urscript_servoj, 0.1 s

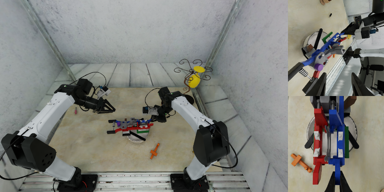R joints 19 99 83 -65 -30 -73, 301 -111 157, -4 51 -86, 100 7 0, 8. L joints -9 95 93 -76 54 3, 300 119 269, 0 -82 -57, -31 -54 78, 38. Camera -55 -55 792, 66 -1 -75, -1 -100 0
servoj([0.3305, 1.7309, 1.4505, -1.1398, -0.5241, -1.2743]) # right
rq_move(234) # right
servoj([-0.1497, 1.6563, 1.6170, -1.3213, 0.9502, 0.0497]) # left
rq_move(156) # left

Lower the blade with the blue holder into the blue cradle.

servoj([0.3295, 1.7251, 1.4374, -1.1295, -0.5237, -1.2678]) # right
rq_move(199) # right
rq_move(153) # left
